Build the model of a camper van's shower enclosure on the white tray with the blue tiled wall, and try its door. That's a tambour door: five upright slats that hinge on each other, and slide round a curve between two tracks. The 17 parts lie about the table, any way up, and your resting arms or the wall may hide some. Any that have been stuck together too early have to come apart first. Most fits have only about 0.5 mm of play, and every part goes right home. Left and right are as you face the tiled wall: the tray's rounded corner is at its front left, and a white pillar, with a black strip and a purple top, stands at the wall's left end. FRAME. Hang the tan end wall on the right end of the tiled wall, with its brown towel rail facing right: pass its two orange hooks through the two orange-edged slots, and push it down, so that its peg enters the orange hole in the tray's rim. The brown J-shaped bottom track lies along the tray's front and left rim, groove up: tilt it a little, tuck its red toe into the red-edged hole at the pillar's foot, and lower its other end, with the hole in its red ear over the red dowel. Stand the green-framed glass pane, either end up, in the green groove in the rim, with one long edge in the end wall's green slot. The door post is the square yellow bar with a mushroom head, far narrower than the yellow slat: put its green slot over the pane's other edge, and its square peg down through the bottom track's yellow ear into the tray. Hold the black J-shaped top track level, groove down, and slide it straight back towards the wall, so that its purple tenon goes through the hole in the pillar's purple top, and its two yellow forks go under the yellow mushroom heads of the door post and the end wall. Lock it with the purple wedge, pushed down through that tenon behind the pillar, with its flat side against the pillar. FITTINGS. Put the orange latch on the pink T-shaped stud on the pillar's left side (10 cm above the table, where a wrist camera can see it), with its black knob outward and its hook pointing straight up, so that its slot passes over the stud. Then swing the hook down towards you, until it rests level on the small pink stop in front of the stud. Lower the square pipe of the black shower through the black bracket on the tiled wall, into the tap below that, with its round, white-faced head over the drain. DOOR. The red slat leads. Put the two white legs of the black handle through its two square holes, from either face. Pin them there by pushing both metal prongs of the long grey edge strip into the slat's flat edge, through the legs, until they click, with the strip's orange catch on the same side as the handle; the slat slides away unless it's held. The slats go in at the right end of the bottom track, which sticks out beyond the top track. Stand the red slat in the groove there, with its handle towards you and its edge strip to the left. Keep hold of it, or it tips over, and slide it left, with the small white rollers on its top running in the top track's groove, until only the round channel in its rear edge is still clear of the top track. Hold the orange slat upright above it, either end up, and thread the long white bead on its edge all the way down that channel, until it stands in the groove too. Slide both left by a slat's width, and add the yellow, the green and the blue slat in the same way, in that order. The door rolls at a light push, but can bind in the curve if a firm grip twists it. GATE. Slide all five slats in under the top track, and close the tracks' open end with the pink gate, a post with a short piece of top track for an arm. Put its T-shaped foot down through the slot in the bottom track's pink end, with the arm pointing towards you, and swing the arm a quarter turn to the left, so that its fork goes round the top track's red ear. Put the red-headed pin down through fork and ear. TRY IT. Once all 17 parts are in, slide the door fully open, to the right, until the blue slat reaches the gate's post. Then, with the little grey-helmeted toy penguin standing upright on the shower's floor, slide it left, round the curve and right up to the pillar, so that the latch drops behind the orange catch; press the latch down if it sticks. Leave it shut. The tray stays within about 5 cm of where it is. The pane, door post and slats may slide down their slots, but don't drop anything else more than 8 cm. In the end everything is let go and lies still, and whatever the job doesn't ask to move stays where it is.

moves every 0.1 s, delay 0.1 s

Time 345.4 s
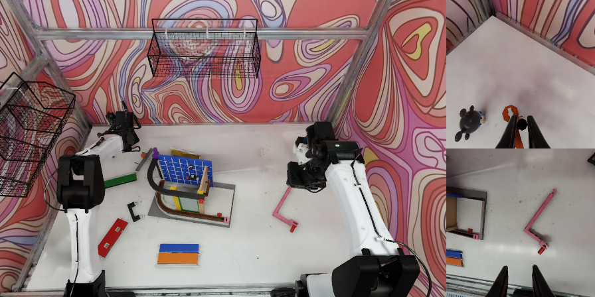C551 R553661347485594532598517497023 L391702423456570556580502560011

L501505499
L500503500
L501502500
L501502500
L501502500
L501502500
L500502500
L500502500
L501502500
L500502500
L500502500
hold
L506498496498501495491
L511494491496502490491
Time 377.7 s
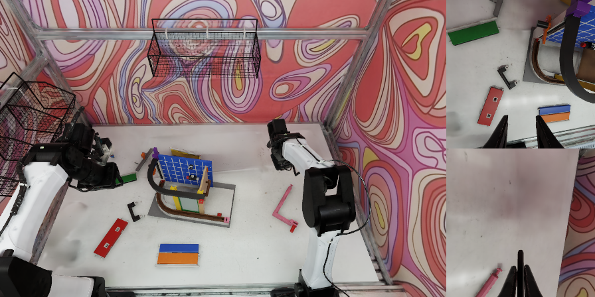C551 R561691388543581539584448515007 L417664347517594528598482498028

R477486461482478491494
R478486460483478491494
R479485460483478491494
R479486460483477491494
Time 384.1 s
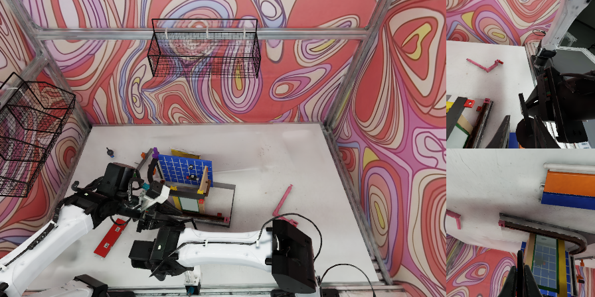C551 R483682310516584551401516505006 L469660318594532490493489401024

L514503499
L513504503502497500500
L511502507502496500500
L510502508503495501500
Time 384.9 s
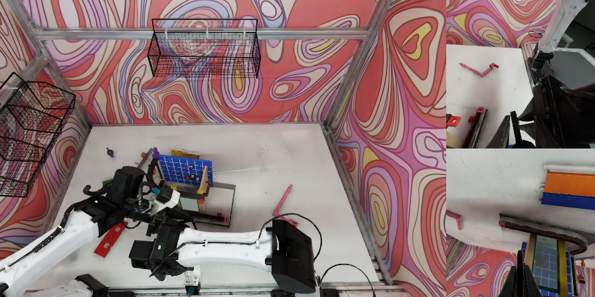C551 R483682310516585551401516506006 L476661316594531487490489401024

L504502507502496501500
L502503507501496501500
L501503506501497501500
L501503506501497501477
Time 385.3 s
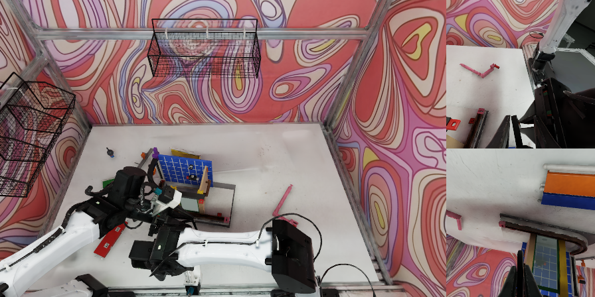C551 R483682310517585551401516506006 L477661316594530488491490401024

L501503506501497501477
L501502502500499500491
L501502502
L500501502
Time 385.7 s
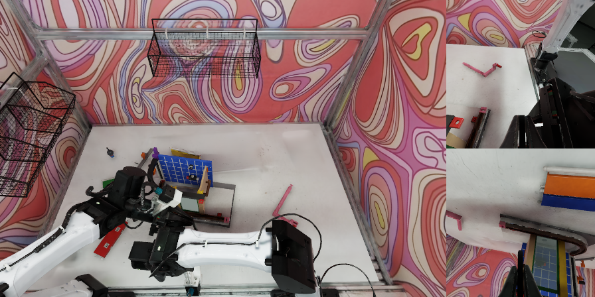C551 R483682309517585550401516506006 L477662317595531490492490401006

L500501502
L500501502
L500501502
L500501502
L500501502
L500501502
L500501502
L500501502
L500501502
L500501502
L500501502
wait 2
R499500500500500501514
R499500500500500501509
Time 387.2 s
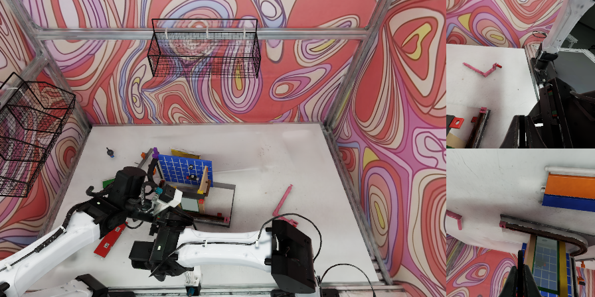C551 R483682309517585550402516505007 L477662317595531490493490401006

R499500500500500501506
R504499499 L500498497
R505499499 L500497495
R506499499 L500497495
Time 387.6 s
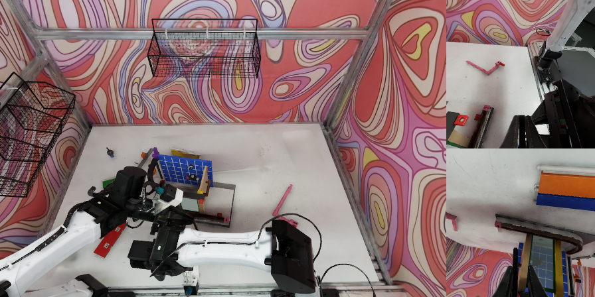C551 R481682310514585551401514505014 L477663319594533492495491401006

R506499499 L500497496
R504491494 L500497496
R502484489 L500497496
R498473483 L500497496
R495468478 L500497497
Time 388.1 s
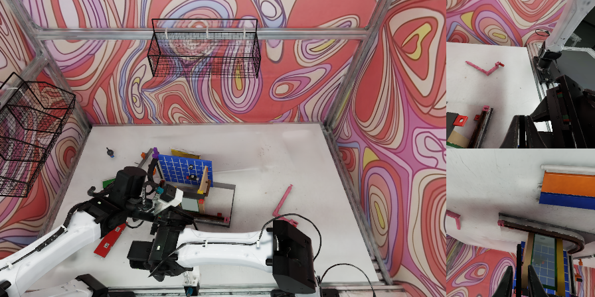C551 R481678308514585551401513505014 L477663318594532491494491401006

R499479483 L499498498
R504493490499502496500 L499499498
R508503496499502495500
R504505497499502496500
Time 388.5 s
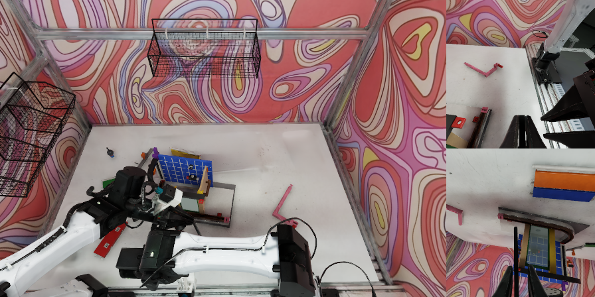C551 R480672304514585552401513505014 L477662318595531491493491401006

R502504498499501497500
R502504498499501497500
R500503498
hold
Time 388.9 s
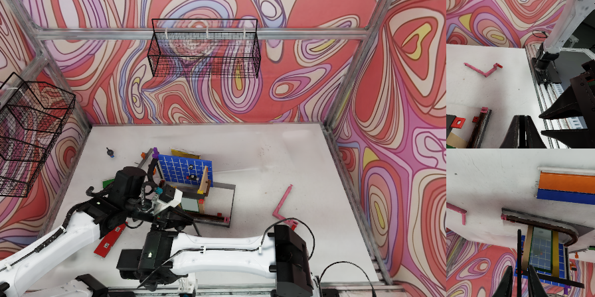C551 R481673304516584551401515505014 L477662318595531490493491401006

R500499498
R501499498
R502500499
R502500499
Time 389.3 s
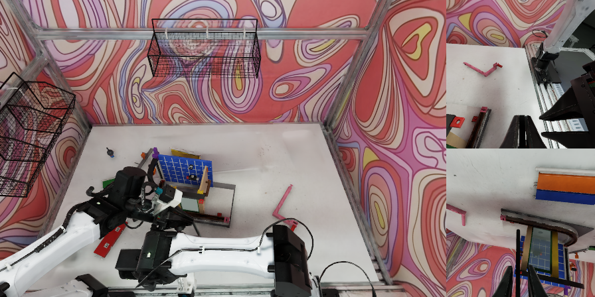C551 R480673304515585551401515506014 L477662317594531490493490401006

R502500499
R502500499
R502499499
R502499500
R503499500
R503499500
R514500497497504499500 L502493508498495502496
R526500493493508500500 L504486515497490504496
R540500492491514501500 L505476526494483506496
R549496493490519503500 L506466534494478507496
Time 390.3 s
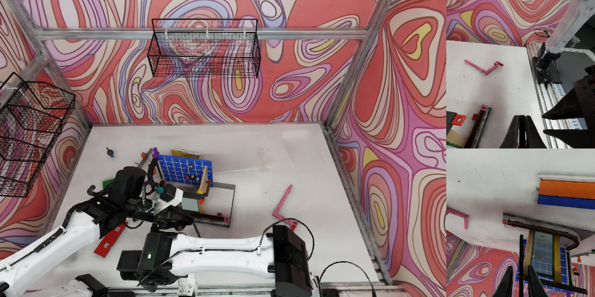C551 R484675302518587546402516509014 L477661319594534494498487401006

R551493498491523505500 L504463538492475506496
R552494502492525504500 L503467538490473506496
R550496503494526503500 L501473538488472505496
R549498502495526502500 L500475539488471505496
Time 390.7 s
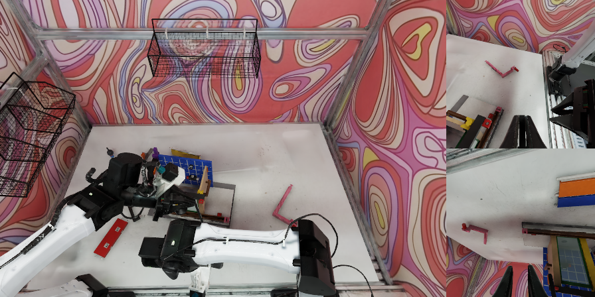C551 R497674303521592534406509533014 L479648329591538514522482404006

R547498502496526502500 L499476540488470503496
R546497502497526502500 L498476540489470502496
R543496503498526503500 L496480541491469502496
R541496503498526503500 L494483544494468503496
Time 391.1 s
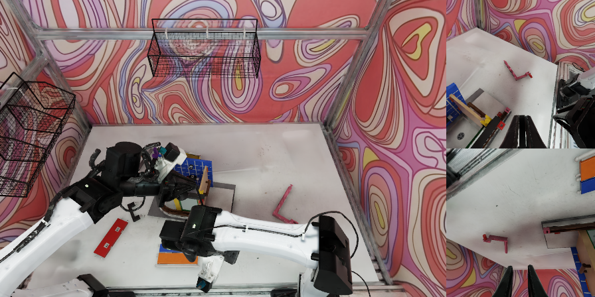C551 R506674306523593527415505553014 L479642337586542530543475413006

R535497504498525504500 L492488546496468504496
R529497505498525506500 L490491547498468505496
R523498506498524508500 L488494548500468506496
R518499507499523510500 L487496547502469507496
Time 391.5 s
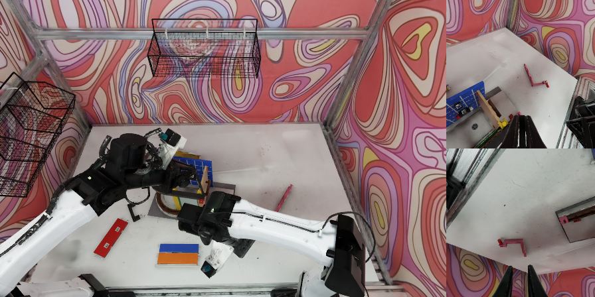C551 R513673309523595521431501572014 L477641347573549548565475428006

R513500509500523511500 L486497547504469508496
R508501511501522513500 L484497546505469508496
R502502513502522515500 L483497545506469509496
R498503516504522518500 L482496545507469508496
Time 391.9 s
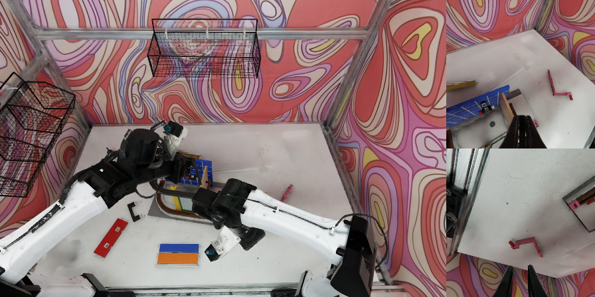C551 R519672313521597514451498587014 L475644358551555566584485448006

R492503519505522520500 L483497543508469509496
R487503523506522522500 L483498541509469509496
R483503525507522523500 L485504536511470509496
R480504527507522523500 L486508532513470510496
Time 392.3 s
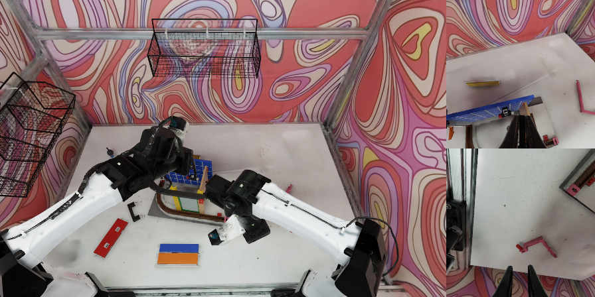C551 R521673317512599511472493596014 L473648366528557578595498467006

R477504528507521524500 L488502525512477506496
R474503530507521525500 L489497519510483502496
R472503532507521526500 L490493514507488500496
R469502533508521526500 L492491512506490498496
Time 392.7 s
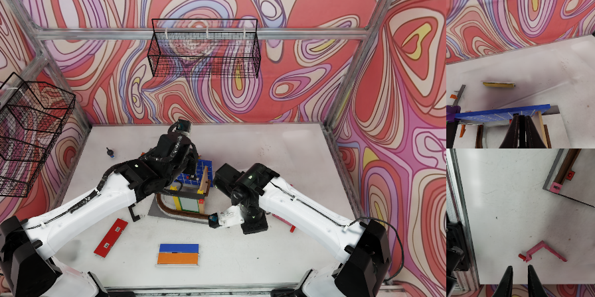C551 R519675322501599510495490599014 L472650369517554583597505477006

R467502534508520527500 L494492510505492498496
R465501536507520527500 L496492510505493498496
R465500538506520528500 L497494508504494498496
R464499540506519528500 L498496506503496499496
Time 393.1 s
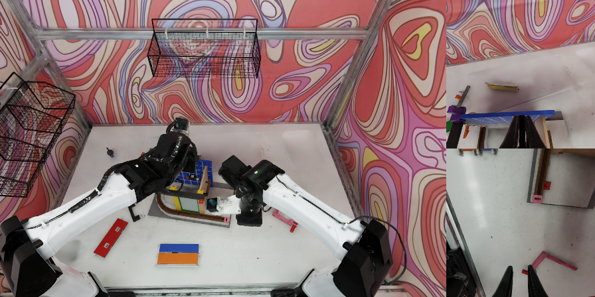C551 R514676328486598512516490598014 L471649370513551585598505483006

R463501540505518528500 L499497503
R462501541504518528500 L500497501
R462500542504517529500 L501498500
R463498543504517530500
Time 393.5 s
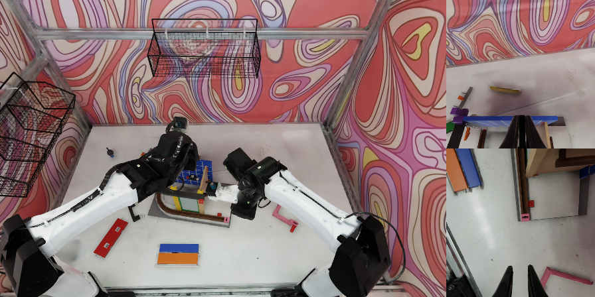C551 R510678334473595513533497594014 L471648371511549586599505485006

R463496544504516530500
R463494545504515531500
R463491546504514531500
R464490545504513531500
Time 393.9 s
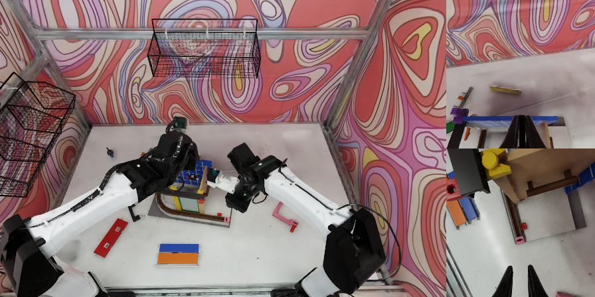C551 R504681342457589514548509587014 L471648371511549586599505485006

R470488537506509525500
R472487536506508525500
R474486535506507524500
R476487536506507523500
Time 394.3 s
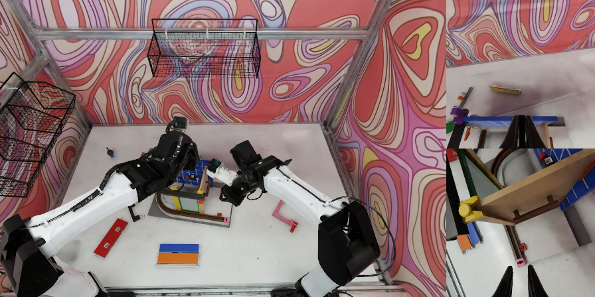C551 R499682349443581516554522581014 L471648371511549586599505485006

R481487530507505519500
R482485528508503518500
R483484527508503517500
R484485528508503517500
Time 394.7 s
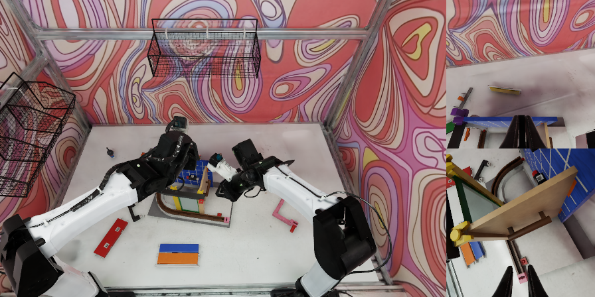C551 R497682352436575517555530578014 L471648371511549586599504485006

R485487527508503516500
R486486526508502516500
R486486526508502516500
R488485523509502514500
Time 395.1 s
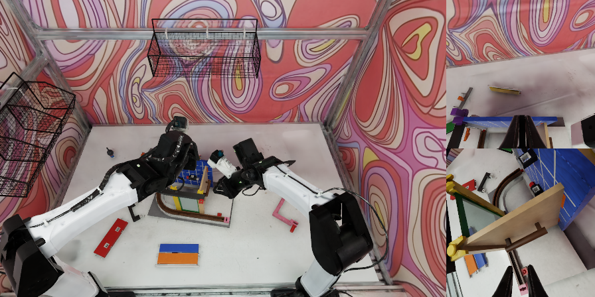C551 R495682355432571517555535576014 L471648371512549586599504484006

R490486520509501512500
R491485518510500510500
R492485518510500509500
R493486518510500508500
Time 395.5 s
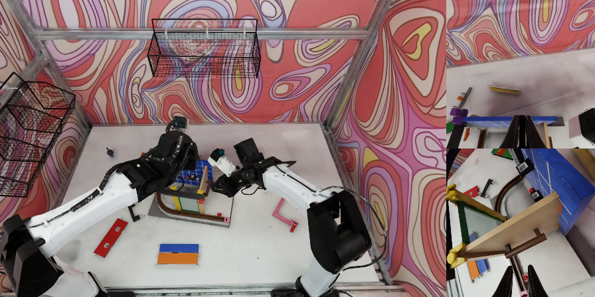C551 R494682355430569517555537575014 L471648371512549586599504484006

R493486518510500508500
R494487517510500507500
R494489514509500506500
R494491512508500505500
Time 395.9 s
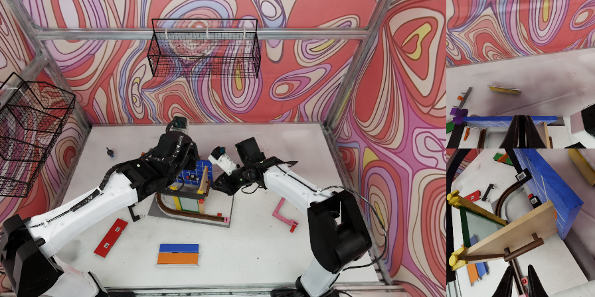C551 R494681357427565519553537576014 L471648371512549586599504484006

R495491510507500504500
R496492508506500503500
R498495506504500502500
R499497503
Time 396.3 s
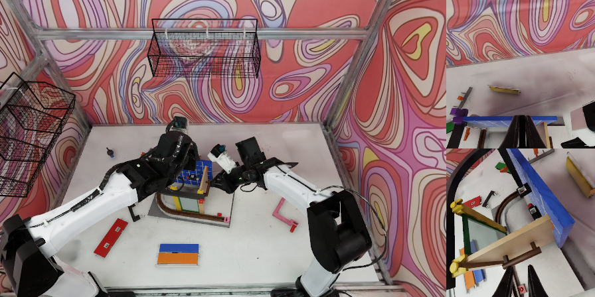C551 R493679359425562522552535578014 L471648371512549586599504484006

hold
hold
hold
hold
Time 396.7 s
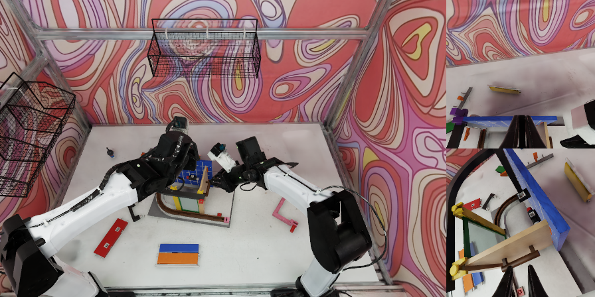C551 R493679360425561523552534578014 L471648371512549586599504484006

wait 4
L498501501
L497502502
L498504501
L497505501
L497508501
L497510502
L497512502
L497513502
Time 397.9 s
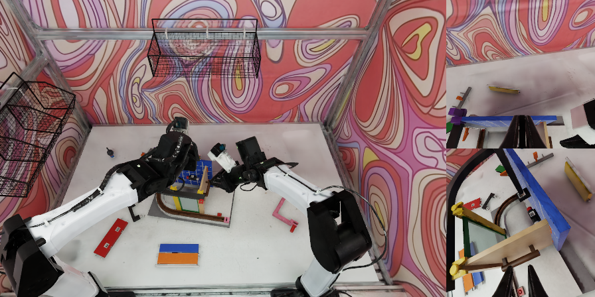C551 R493679360425562523552535578014 L471649371512550586599504484006

L497510502
L497508501
L497508501
L497508501
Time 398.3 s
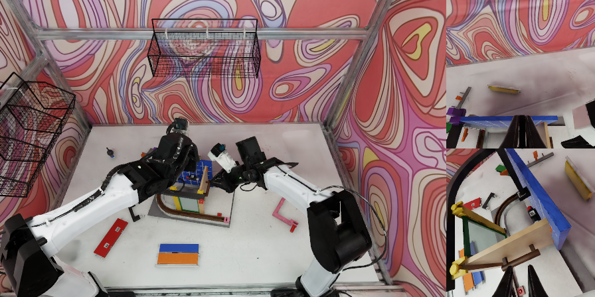C551 R493679359425562523552535578014 L471650371512549586599504484006

L497508501
L497508501
L497508501
L497508501
L498508502
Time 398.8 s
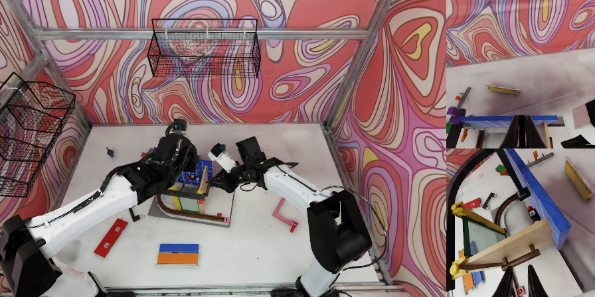C551 R493679359425562523552535578014 L471650371513548587599504484006

L498508502
L498508502
L498508502
L498508502
L498506502
L497505501
L497504501
L497502501
L496502500
L496502500
L496503500
L496504500
L496505500
L496507500
L496509500
L496511500
L497511501498499502495
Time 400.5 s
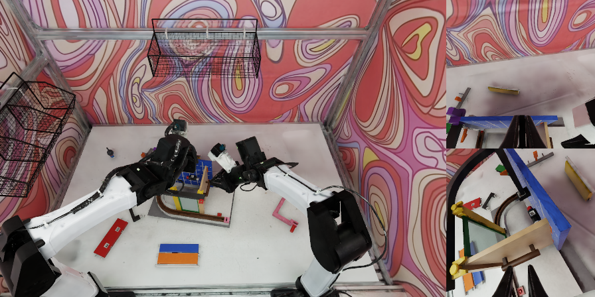C551 R493679359425562523552535578014 L470650371513547587599503484006

L497511501497499502495
L497511501497499502495
L497511501497499502495
L497511501497499502495
L497511501497499502495
L497511501497499502495
L497510501497499502495
L497510501497499502495
L497510501497499502495
L497510501497499502495
L497510501497499502495
L497510501497499502495
L497509501497499502495
L497507501497499502495
L496506501497499502495
L496504501497499502495
L496503501497499503495
L496501501497499503495
